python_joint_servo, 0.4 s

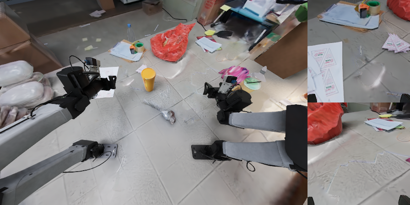R joints -14 91 17 63 -14 -3, 379 -365 114, 98 -1 -19, -1 -100 0, 91. L joints -6 68 36 6 0 0, 376 269 174, 89 -10 -44, -10 -99 1, 92. Camera 48 5 553, 42 0 -91, 1 -100 0
right.servo_j([-0.248, 1.584, 0.290, 1.099, -0.237, -0.046])
right.gripper.move(0.091)
left.servo_j([-0.107, 1.192, 0.628, 0.105, -0.002, -0.006])
left.gripper.move(0.092)

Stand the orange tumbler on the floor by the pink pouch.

right.servo_j([0.125, 1.644, 0.376, 1.075, -0.125, -0.020])
right.gripper.move(0.092)
left.servo_j([-0.018, 1.157, 0.620, 0.035, -0.001, 0.003])
